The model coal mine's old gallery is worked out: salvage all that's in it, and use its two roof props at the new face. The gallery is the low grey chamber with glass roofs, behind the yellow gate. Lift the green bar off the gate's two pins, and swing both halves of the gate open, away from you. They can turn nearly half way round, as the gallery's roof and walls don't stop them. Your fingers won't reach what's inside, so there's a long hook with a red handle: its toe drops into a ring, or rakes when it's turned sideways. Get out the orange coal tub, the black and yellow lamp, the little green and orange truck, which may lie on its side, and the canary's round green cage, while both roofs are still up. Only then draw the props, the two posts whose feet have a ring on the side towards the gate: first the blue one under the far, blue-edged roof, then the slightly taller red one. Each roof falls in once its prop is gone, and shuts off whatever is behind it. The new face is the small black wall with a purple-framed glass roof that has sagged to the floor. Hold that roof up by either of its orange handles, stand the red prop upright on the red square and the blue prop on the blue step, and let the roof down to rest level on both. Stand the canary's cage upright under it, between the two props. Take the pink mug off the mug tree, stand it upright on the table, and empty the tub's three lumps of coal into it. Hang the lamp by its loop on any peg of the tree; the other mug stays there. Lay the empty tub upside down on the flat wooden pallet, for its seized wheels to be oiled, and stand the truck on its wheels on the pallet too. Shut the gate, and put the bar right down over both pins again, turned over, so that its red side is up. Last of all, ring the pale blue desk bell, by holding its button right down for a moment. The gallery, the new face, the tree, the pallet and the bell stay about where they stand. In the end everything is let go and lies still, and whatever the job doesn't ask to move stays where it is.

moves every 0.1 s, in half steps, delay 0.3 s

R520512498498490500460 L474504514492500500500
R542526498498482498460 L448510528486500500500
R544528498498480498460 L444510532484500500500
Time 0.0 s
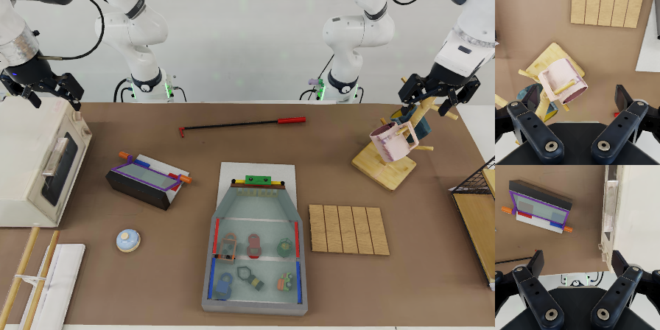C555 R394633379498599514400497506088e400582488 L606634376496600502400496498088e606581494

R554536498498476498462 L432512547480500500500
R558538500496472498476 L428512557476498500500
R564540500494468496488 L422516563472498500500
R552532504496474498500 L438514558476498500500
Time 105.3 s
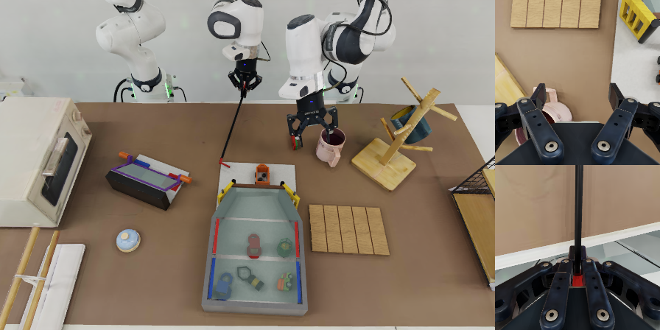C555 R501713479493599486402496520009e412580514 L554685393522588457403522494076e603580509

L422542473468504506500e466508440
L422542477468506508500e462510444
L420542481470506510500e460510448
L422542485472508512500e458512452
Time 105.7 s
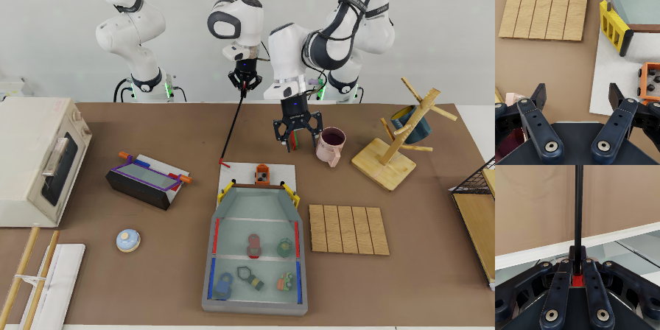C555 R501713479493599486402496520009e412580514 L543690392521580444402519490076e601580503

L422540489474510512500e456512456
L426540491478512514500e456512460
L430538493480512514500e456512464
L434536494482512514500e458512468
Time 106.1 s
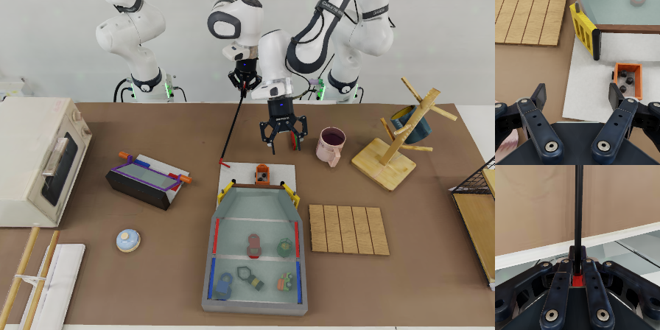C555 R501713479493599486402496520009e412580514 L533695393514573433401512492076e598581499

L440532496484510512500e458512470
L446530496486510510500e460512474
L450526496488510508500e464512476
L456522492490508508500e466510480
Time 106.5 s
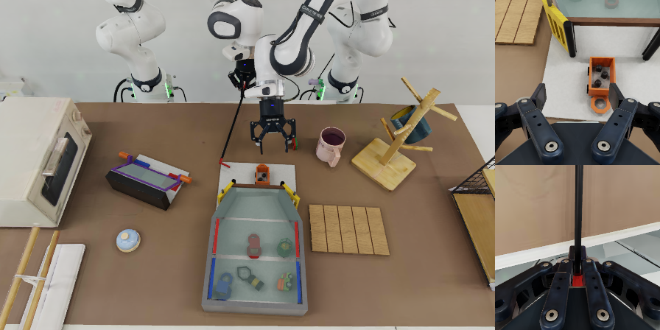C555 R501713479493599486402496520009e412580514 L524699396505568427400504497076e594582496

L466518486492506506500e470510480
L476512480494504504500e474508482
L482510478494504502500
L484508476494504502500
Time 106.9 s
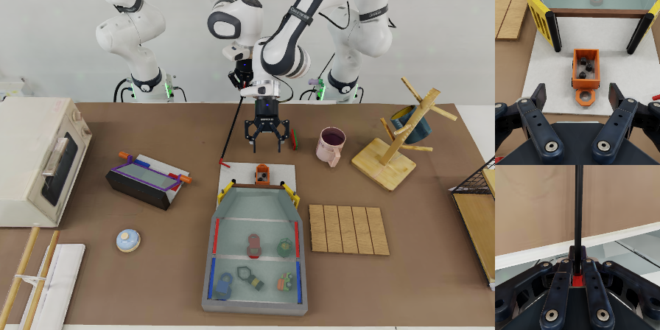C555 R501713479493599486402496520009e412580514 L520701399501566425400501500076e592582495

L484508476494502502500
L484508476494502502500
L484508476494502502500
L484508476494502502500
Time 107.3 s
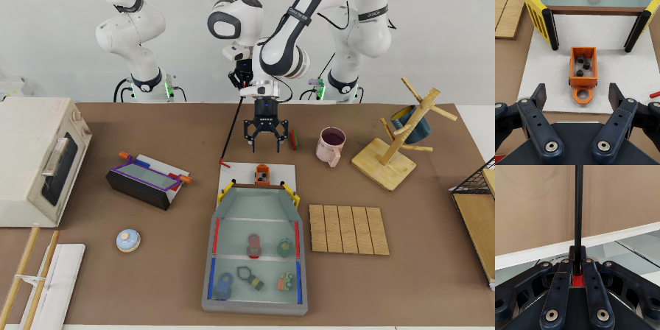C555 R501713479493599486402496520009e412580514 L519701399500566425400501500076e592583495

L484508476494502502500
L484508476494502502500
L484508478
L484506482
L488504488
L492500494
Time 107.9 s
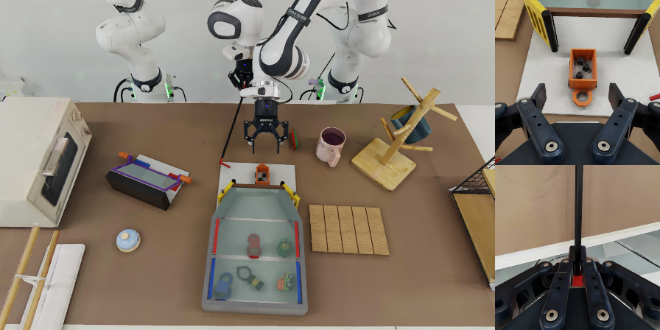C555 R501713479493599486402496520009e412580514 L519702397500565424400500500076e591583494

L498496498
L500494500
L500494502
L500494502
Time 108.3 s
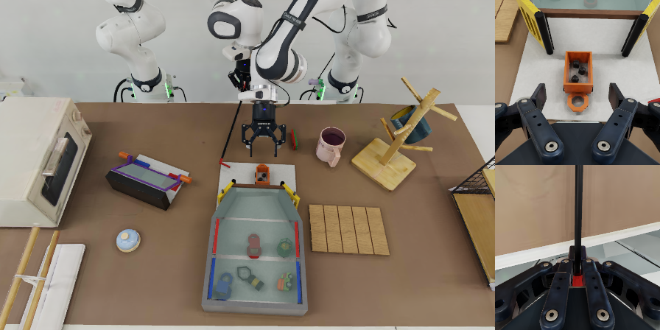C555 R501713479493599486402496520009e412580514 L517703395499565424400500501076e589584492

L500494502
L500494502
L502494502
L502494502
L502494502
L502494502
L502494502
L502494502
L502494502
L502504490
L502514480
L502528464
L500540454
L498542458
L496546460
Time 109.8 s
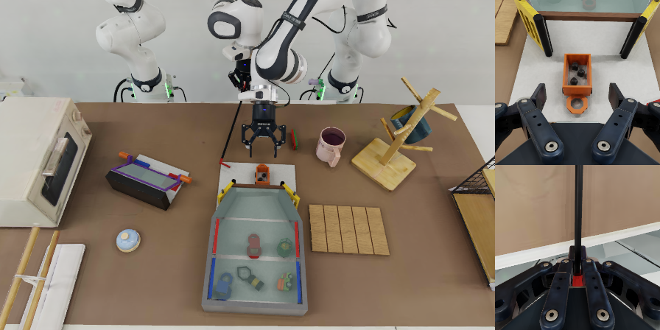C555 R501713479493599486402496520009e412580514 L517703394498564423400499502076e588584491

L496544462
L496540464
L496534470
L498530472
